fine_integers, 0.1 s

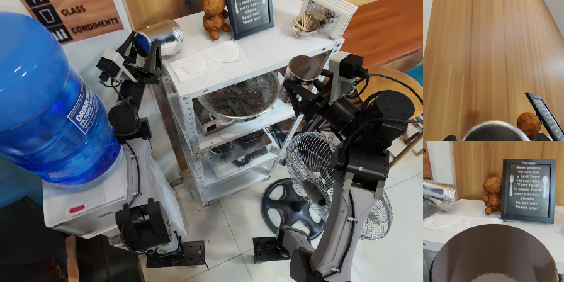R 290 -158 65, 83 55 7, 55 -83 0, 63. L 412 189 87, 63 -38 67, -51 -86 -1, 63. Camera -83 47 458, 50 0 -87, -5 -100 -2
28986,-15762,6487,-18178,-5503,-19445,6284,41241,18893,8748,10648,-3064,24186,6342

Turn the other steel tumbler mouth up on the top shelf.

29005,-15766,6475,-18183,-5497,-19437,2168,41537,18951,8618,10633,-3020,24223,6094
